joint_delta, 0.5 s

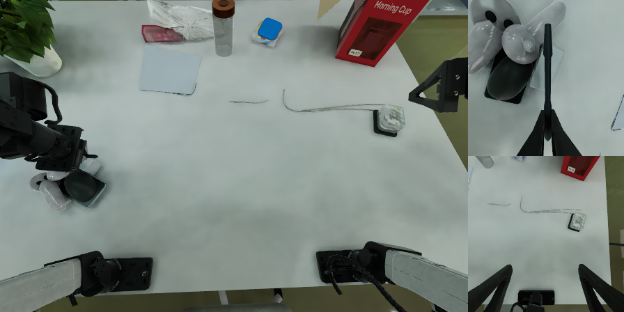R joints -12 76 99 -83 -5 -11, 277 -351 317, 51 -1 -86, 1 -100 2, 94. L joints 12 83 58 -52 -7 -73, 281 392 100, 21 17 -96, 98 -9 20, 9. Camera 67 10 559, 40 -3 -91, -3 -100 1

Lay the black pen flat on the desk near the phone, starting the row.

L482479479493504597491
